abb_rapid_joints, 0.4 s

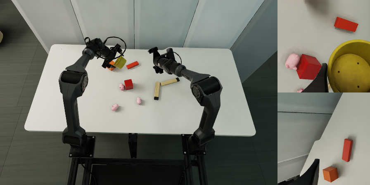R joints 26 112 -72 -19 5 102, 481 -90 189, 70 32 -64, -55 -34 -77, 99. L joints -9 121 -100 -28 53 -43, 479 126 179, 23 -44 -87, 65 -60 47, 81. Camera -189 25 1021, 47 -3 -88, -2 -100 2
T_ROB_R: MoveAbsJ [25.9,111.6,-71.7,-18.7,4.9,102.1], vmax, fine, tool0;
T_ROB_R: g_MoveTo 99.4;
T_ROB_L: MoveAbsJ [-9.1,121.0,-99.5,-28.5,52.5,-43.0], vmax, fine, tool0;
T_ROB_L: g_MoveTo 80.9;

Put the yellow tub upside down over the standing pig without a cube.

T_ROB_R: MoveAbsJ [23.9,104.5,-59.0,-26.8,-12.5,98.4], vmax, fine, tool0;
T_ROB_R: g_MoveTo 99.8;
T_ROB_L: MoveAbsJ [-8.8,116.5,-90.6,-44.2,54.6,-38.7], vmax, fine, tool0;
T_ROB_L: g_MoveTo 68.8;
